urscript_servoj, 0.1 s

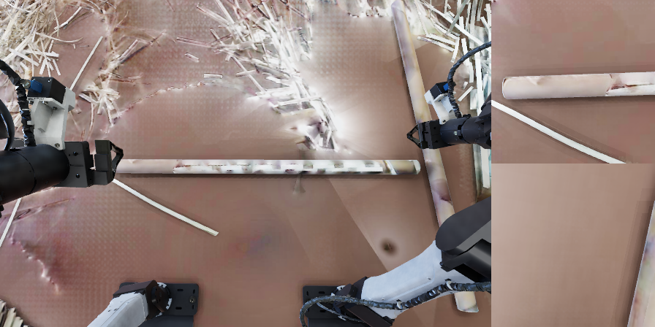R joints -34 121 99 -53 -16 -44, 415 -452 81, 36 8 -93, 21 -98 0, 65. L joints 12 77 99 -83 6 12, 278 269 312, 49 -1 -87, -3 -100 0, 93. Camera 137 -8 713, 29 3 -96, 1 -100 -3
servoj([-0.5899, 2.1156, 1.7283, -0.9167, -0.2708, -0.7659]) # right
rq_move(77) # right
servoj([0.2058, 1.3425, 1.7236, -1.4559, 0.1078, 0.2029]) # left
rq_move(0) # left

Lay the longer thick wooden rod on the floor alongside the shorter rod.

servoj([-0.6201, 2.1702, 1.8060, -0.9366, -0.2410, -0.6935]) # right
rq_move(76) # right
